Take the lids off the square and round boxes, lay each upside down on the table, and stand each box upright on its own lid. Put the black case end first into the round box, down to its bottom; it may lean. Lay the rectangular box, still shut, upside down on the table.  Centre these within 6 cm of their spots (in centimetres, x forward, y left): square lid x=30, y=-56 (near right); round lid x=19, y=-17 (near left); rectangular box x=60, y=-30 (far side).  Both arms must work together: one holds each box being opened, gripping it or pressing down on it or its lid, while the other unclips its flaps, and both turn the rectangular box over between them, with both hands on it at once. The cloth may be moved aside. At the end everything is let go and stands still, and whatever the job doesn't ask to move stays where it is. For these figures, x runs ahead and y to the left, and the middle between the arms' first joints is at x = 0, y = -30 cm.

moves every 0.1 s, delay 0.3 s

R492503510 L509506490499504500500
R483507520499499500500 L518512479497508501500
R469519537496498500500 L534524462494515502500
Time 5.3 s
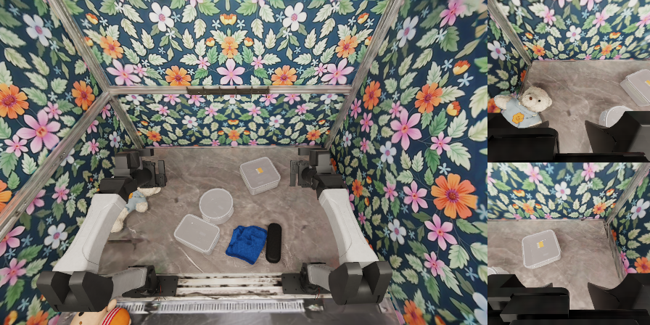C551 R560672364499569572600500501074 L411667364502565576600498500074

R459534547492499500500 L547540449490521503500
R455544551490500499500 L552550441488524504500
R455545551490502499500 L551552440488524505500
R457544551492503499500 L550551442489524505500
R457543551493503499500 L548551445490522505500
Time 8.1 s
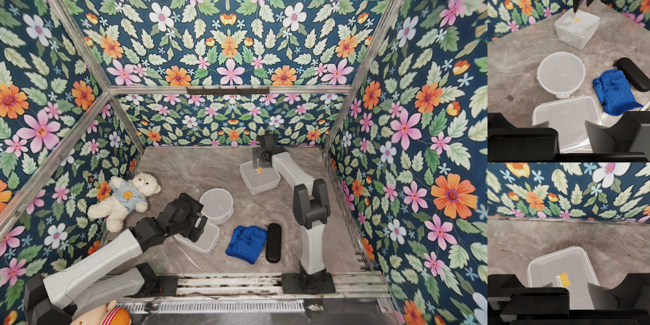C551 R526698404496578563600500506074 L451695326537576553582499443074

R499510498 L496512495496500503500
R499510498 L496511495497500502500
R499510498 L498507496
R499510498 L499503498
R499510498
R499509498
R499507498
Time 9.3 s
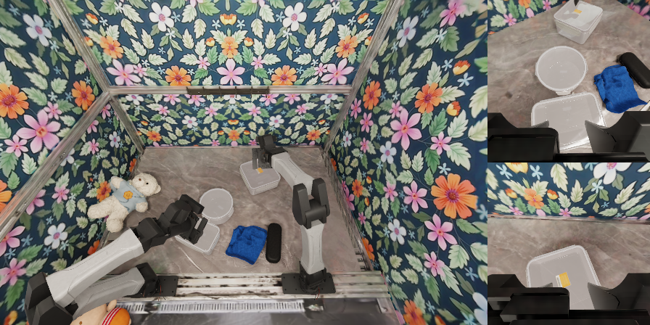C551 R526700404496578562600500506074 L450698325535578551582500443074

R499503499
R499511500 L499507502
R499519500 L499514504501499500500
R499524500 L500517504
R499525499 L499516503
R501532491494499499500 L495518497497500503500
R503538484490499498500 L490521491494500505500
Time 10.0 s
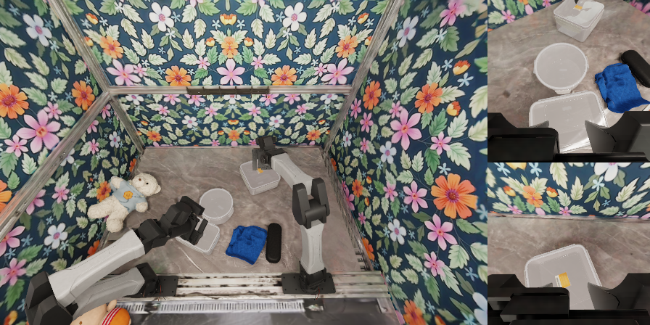C551 R526704404496579562600500506074 L450702325535578551582500443074

R520531492492501497500 L477516496497498505500
R538525500495503495500 L462514500500495505500
R548528504496503496500 L448514504501494505500
R559531506495503496500 L443513505500495504500
R562530507494501496500 L444514510500498504500
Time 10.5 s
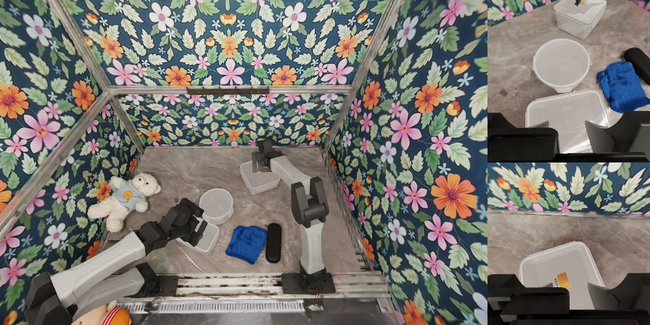C551 R527706404497578562600499506074 L446704326534577554584499446074

R558529507494499496500 L449515515500500504500
R554527509495498497500 L457510526501503503500
R552526511496497497500 L463503535504504503500
R553526512497497497500 L471503542504505502500
R554527511497498497500 L478503545504504501500
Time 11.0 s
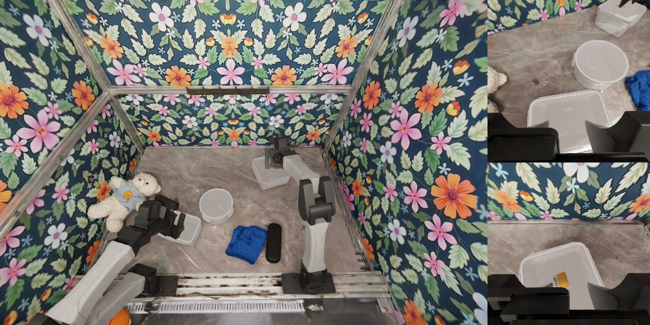C551 R545706411500575566600499501074 L424704334528573563592500460074

R554528510496498497500 L486504549503503501500
R553529510496498497500 L491506549502501501500
R553530509496498497500 L500508549502500500500
R554531508495498498500 L505509549501498500500
R554533507494498498500 L510510548500497499500
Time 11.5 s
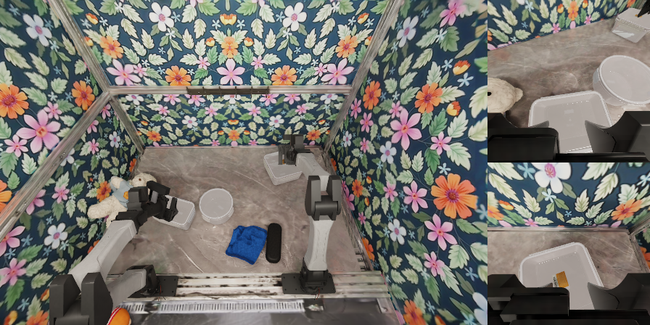C551 R563706419500572570600499501074 L417704354531567567591500458074

R554534505494498498500 L513512548500495499500
R554535503494498498500 L517513547499494499500
R553536503494498499500 L519515545499493499500
R547536501493499499500 L523517544498492499500
R540537498493499499500 L525519542498492499500
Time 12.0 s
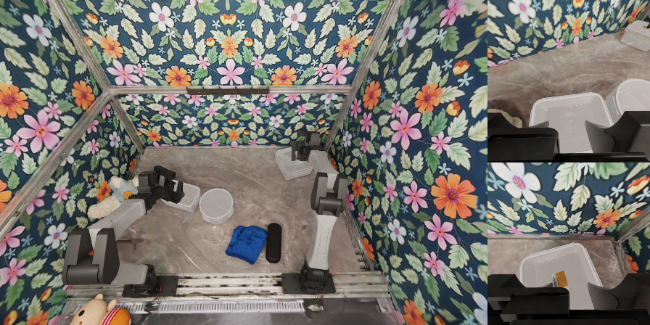C551 R580706426500568573600499501074 L422704376533561572591499459074

R527537494492499499500 L529521541498492499500
R518537491491499499500 L531523539497492499500
R503499499500497499500 L534525536497492499500
R491461509510494499500 L536527534497492499500
R491453507508494499500 L540530531497492499500
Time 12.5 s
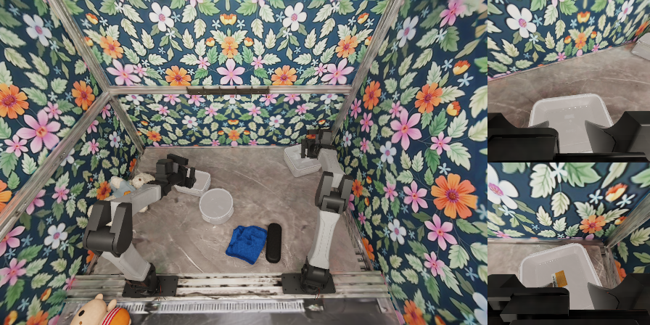C551 R591706430499567574600499502074 L434704396530555578594499465074

R495446503507495499500 L542532529496492499500
R480445492505496500500 L545534525496493500500
R464449481504496501500 L547536522496493500500
R450454472502496502500 L549540519495493500500
R445459469500498502500 L549544516494493501500
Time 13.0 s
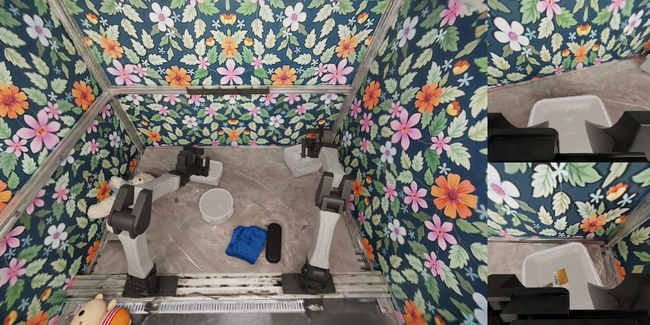C551 R590703428498569573600500503074 L450704412524549584596500472074

R447467468500500503500 L549544515495493501500
R452473467499502503500 L549545515495493502500
R455477466499503503500 L549546516495493502500
R455477467499503503500 L548547518496493502500
R454477466499503504500 L539547514496494503500
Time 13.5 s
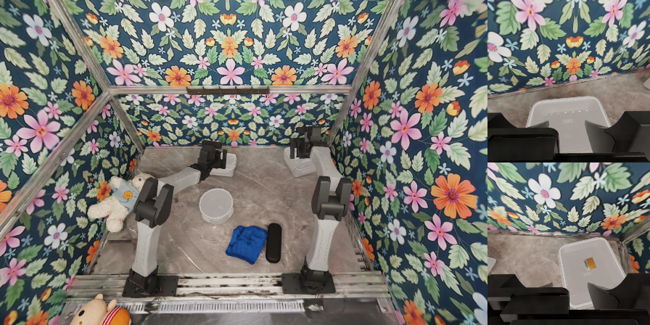C551 R567695416491572568600504509074 L469704424518543589598499481074

R453477467499504504500 L530547510495495503500
R453478467499504504500 L518547501493497503500
R454480467499504504500 L509547496492499503500
R454482467499504505500 L499504502500498499500
R455482467499504505500 L493461511508496496500
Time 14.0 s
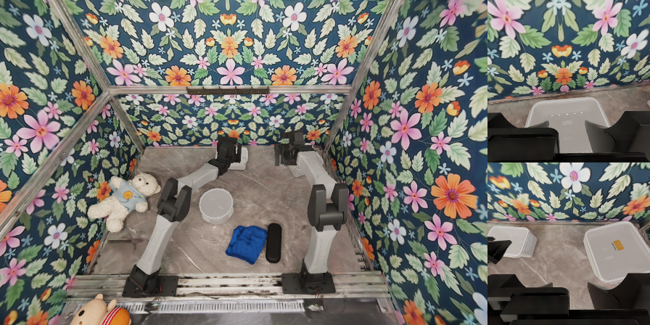C551 R545693401489578562599508508074 L484704434511537592599500489074

R454483467499504505500 L493454509507496496500
R454483467499504505500 L496447505506497497500
R454484467499505506500 L487442490495504484500
R454484467498505506500 L478439475485512470500
R452487470498505506500 L473435468480517456500
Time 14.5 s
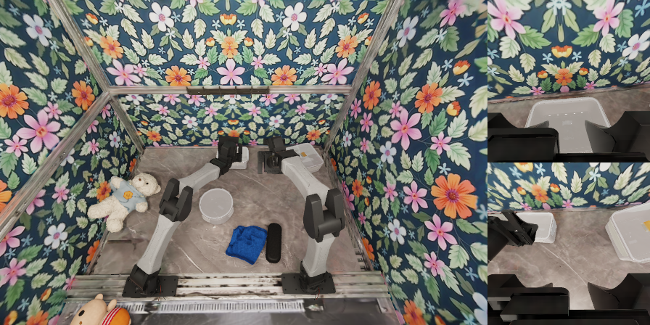C551 R524693387486582556599512507074 L483703433509540591599500490074

R450488474498505506500 L475440466478519450500
R449490475498505506500 L484458458474523449500
R449491476498505506500 L495475448471528449500
R449494478498505506500 L499493444467530449500
R451498478497505506500 L498500443465530449500
